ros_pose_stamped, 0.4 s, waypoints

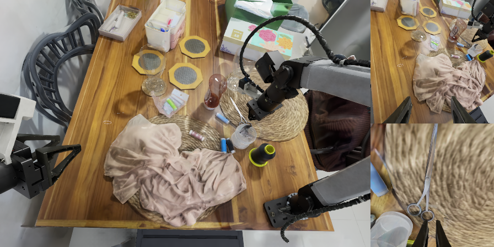R 303 -282 44, 5 4 -100, 28 -96 -3, 12. L 236 234 251, 52 -62 -59, -61 -75 26, 54. Camera 69 76 596, 42 -19 -89, -26 -96 9
right_pose: {position: {x: 0.3032, y: -0.2819, z: 0.0441}, orientation: {x: -0.990, y: -0.140, z: -0.026, w: 0.017}}
right_gripper: {position: 0.0121}
left_pose: {position: {x: 0.2364, y: 0.2344, z: 0.2507}, orientation: {x: 0.858, y: -0.242, z: 0.374, w: 0.255}}
left_gripper: {position: 0.0535}

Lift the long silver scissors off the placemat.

right_pose: {position: {x: 0.2978, y: -0.2840, z: 0.0356}, orientation: {x: -0.990, y: -0.144, z: -0.003, w: 0.007}}
right_gripper: {position: 0.0127}
left_pose: {position: {x: 0.2363, y: 0.2344, z: 0.2509}, orientation: {x: 0.858, y: -0.243, z: 0.375, w: 0.254}}
left_gripper: {position: 0.0527}
